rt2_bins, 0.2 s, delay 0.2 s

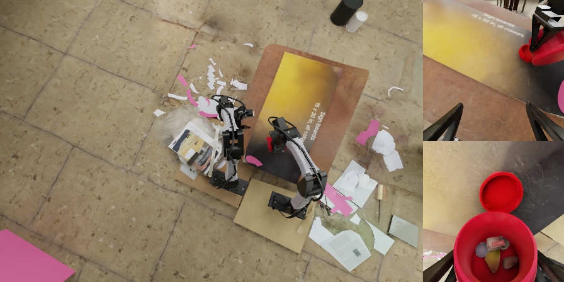R 311 30 80, 2 -3 -100, -87 -49 -1, 84. L 395 219 82, 29 -81 -50, -94 -35 3, 91. Camera -25 300 1239, 19 7 -98, 35 -94 0

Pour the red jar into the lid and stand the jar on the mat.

0 128 128 128 127 127 129 74 128 128 128 128 128 128 0
